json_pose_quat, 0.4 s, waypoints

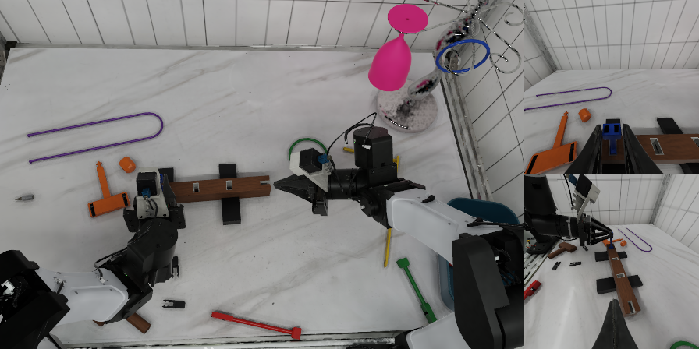R 315 -80 130, 13 94 -32, 99 -13 0, 0. L 329 154 113, 98 8 -20, 8 -100 -2, 25. Camera 0 11 849, 42 -7 -90, -3 -100 6
{"right": {"position": [0.315, -0.080, 0.130], "rotation": [0.383, -0.611, -0.534, -0.440], "gripper": 0.000}, "left": {"position": [0.329, 0.154, 0.113], "rotation": [0.032, -0.775, -0.023, -0.631], "gripper": 0.025}}

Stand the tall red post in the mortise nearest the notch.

{"right": {"position": [0.315, -0.080, 0.129], "rotation": [0.384, -0.611, -0.534, -0.440]}, "left": {"position": [0.330, 0.154, 0.115], "rotation": [0.025, -0.772, -0.029, -0.634], "gripper": 0.024}}
